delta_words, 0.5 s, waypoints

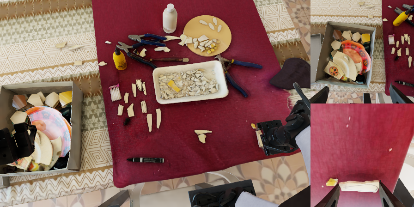R 374 718 94, 3 100 6, 18 5 -98, 61. L -320 428 66, -11 87 48, 98 2 19, 92. Camera 743, -1 95 30, 100 1 0

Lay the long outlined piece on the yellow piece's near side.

R left 3 down 14 near 5 tipnear 3 tipleft 2 close 11 L right 0
